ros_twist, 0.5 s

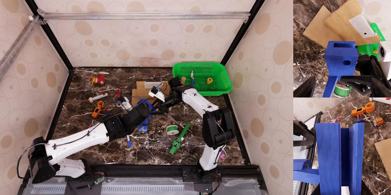R 306 -44 153, -20 85 -49, 87 -8 -49, 41. L 269 14 215, 74 -26 -62, 32 -68 66, 81. Camera -89 -15 912, 53 0 -85, 0 -100 0

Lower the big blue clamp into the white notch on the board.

right_twist: {linear: {x: 0.001, y: 0.002, z: 0.003}, angular: {x: 0.01, y: 0.00, z: 0.00}}
right_gripper: {position: 0.000}
left_twist: {linear: {x: 0.000, y: 0.002, z: 0.001}, angular: {x: 0.00, y: 0.00, z: 0.00}}
left_gripper: {position: 0.080}
